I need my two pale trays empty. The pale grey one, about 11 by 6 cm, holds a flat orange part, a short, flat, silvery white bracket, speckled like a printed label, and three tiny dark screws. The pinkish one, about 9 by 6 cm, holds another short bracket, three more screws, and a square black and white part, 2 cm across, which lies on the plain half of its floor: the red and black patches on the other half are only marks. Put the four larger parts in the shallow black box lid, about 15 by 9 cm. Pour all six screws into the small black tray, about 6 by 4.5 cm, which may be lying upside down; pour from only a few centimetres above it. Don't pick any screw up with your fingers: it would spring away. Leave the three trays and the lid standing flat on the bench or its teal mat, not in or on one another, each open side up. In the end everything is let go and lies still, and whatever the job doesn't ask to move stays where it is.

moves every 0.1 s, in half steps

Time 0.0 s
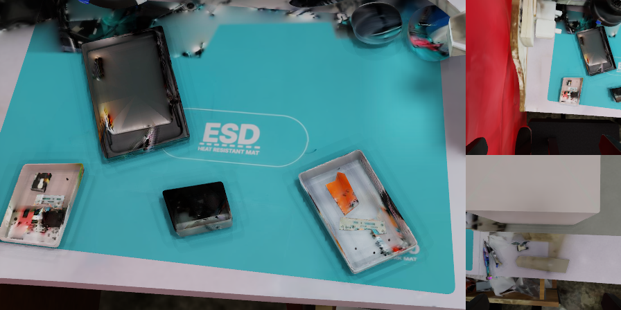C562 R589600318500589546600503495092 L410600326501589545600500498092

L502508500500494498500
L506514501497490496500
L513532504497476492489
L521540507499466490489
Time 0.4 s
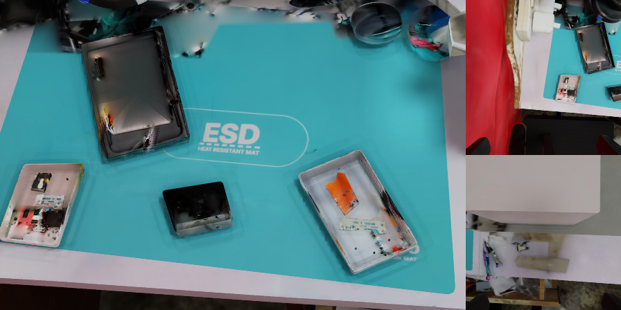C562 R589600318500589546600503495092 L412605326502591541600497502085

L521550507498454488485
L517546508502446488491
L516540512504440489487
L516542514504438489491
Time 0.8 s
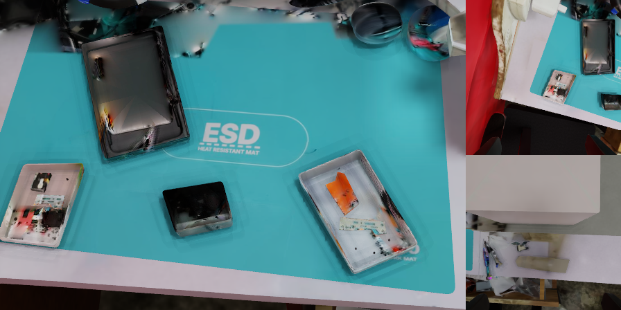C562 R589600318500589546600503495092 L418616326501594535597491523067

L516542514504438489486
L514546514504436487490
L512548514504436487486
L514550516504436487491
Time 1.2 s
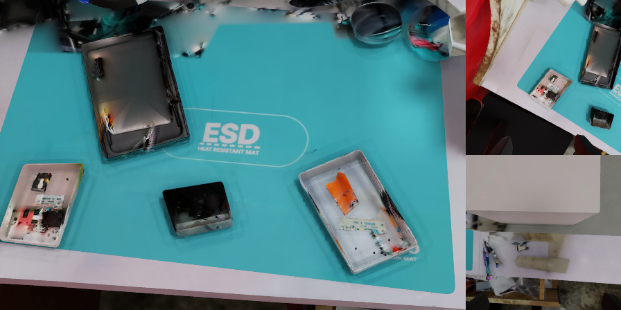C562 R589600318500589546600503495092 L422626326498595531586486548050

L514552516502438488487
L517556518500438488491
L517560518498438488486
L519564517496438488491
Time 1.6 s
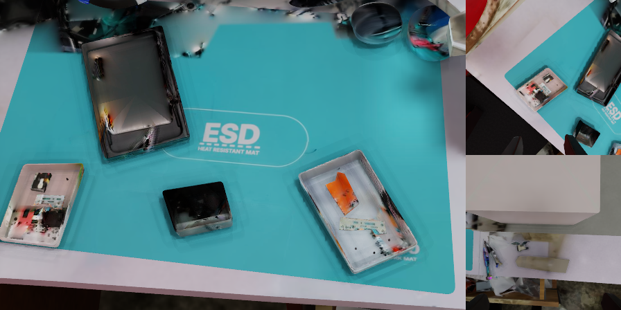C562 R589600318500589546600503495092 L426636327498596527569482570033

L519562521496438488490
L518562526496438488495
L519564534496438488500
L520566538496438488500
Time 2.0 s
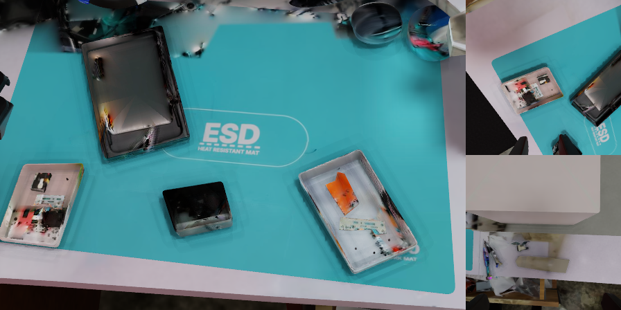C562 R589600318500589546600503495092 L430646331498598522546481587026

L522566537496442488500
L523566535496446488500
L518566524492458489500
L514562514491472491500
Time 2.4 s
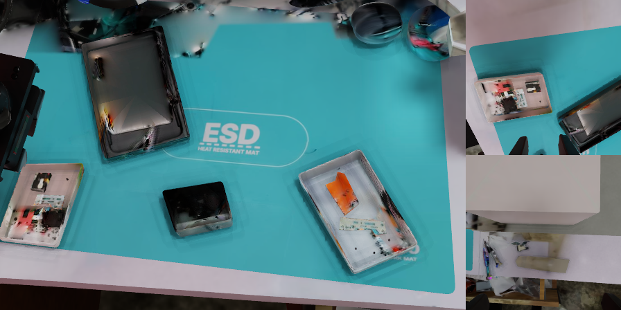C562 R589600318500589546600503495092 L433656336498598518524483595026

L512552502491482491500
L509542495491490493500
L507536491491494495500
L503534492489498496500
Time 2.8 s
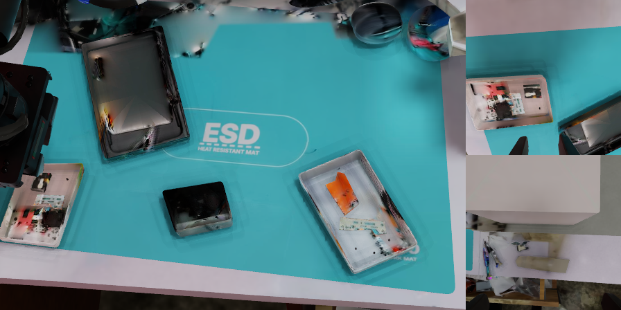C562 R589600318500589546600503495092 L434662336500599516520485597026

L503534490490498497500
L502530488490500497500
L502524486490500497500
L500524486490500497500
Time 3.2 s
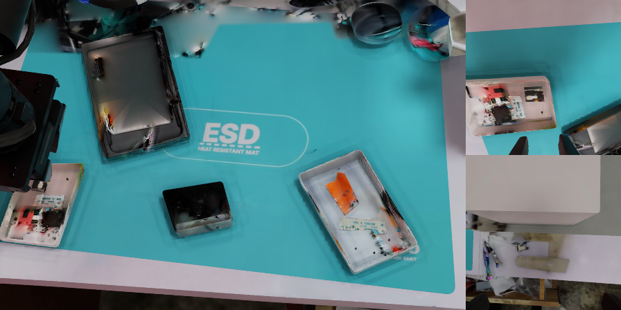C562 R589600318500589546600503495092 L435665336502599513520486597026

L500526486490502499500
L498526484490502499500
L498522484490502499500
L496516486492502499500
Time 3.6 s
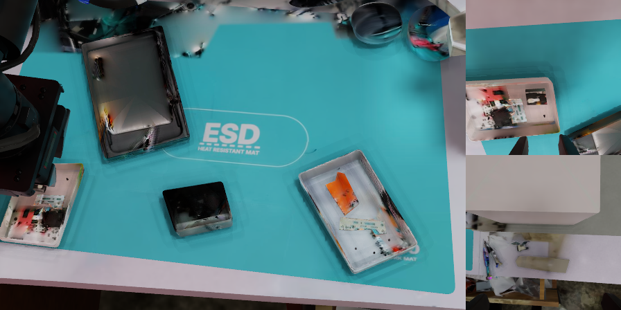C562 R589600318500589546600503495092 L436667336503599512520488597026

L496512488492502501500
L494512487492500501500
L494512487492500501500
L494510487492500501500
